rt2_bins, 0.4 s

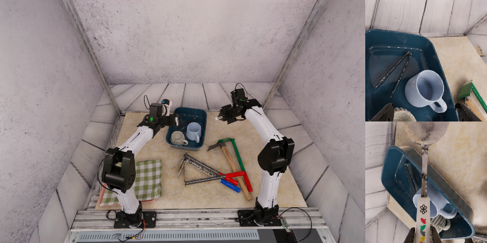R 488 -160 214, 44 38 -81, -76 -33 -56, 15. L 482 102 224, 64 -61 -47, -41 -79 46, 70. Camera -138 70 896, 66 0 -75, -1 -100 -1

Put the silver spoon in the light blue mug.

0 113 202 162 172 144 134 255 90 136 156 55 141 122 63
